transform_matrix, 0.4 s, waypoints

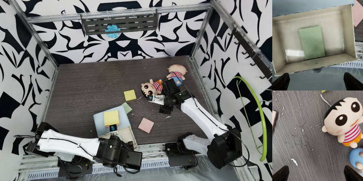R 242 -217 136, 42 14 -90, 89 -24 38, 87. L -20 42 190, 30 -2 -96, 9 -99 5, 87. Camera -170 -38 909, 55 -3 -83, -8 -100 -2
right matrix: 0.164 0.894 0.417 0.242 0.960 -0.242 0.140 -0.217 0.226 0.377 -0.898 0.136; gripper: 0.087
left matrix: 0.951 0.095 0.296 -0.020 0.104 -0.994 -0.016 0.042 0.293 0.046 -0.955 0.190; gripper: 0.087

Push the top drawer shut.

right matrix: 0.139 0.924 0.356 0.260 0.971 -0.197 0.132 -0.194 0.192 0.328 -0.925 0.132; gripper: 0.088
left matrix: 0.887 -0.041 0.460 -0.057 -0.029 -0.999 -0.034 0.033 0.461 0.017 -0.887 0.171; gripper: 0.088
